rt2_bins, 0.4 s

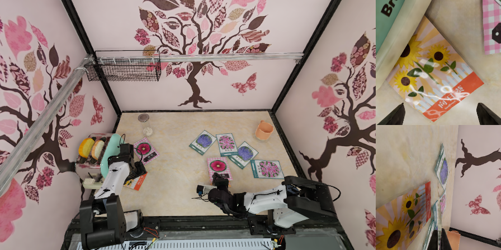R 216 -71 76, 93 13 -36, 36 3 93, 4. L 229 355 59, 21 13 -97, 50 -87 -1, 83. Camera -129 73 881, 65 -1 -76, -2 -100 -1

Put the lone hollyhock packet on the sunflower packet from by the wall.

0 129 126 117 128 128 126 255 128 128 128 128 128 128 28
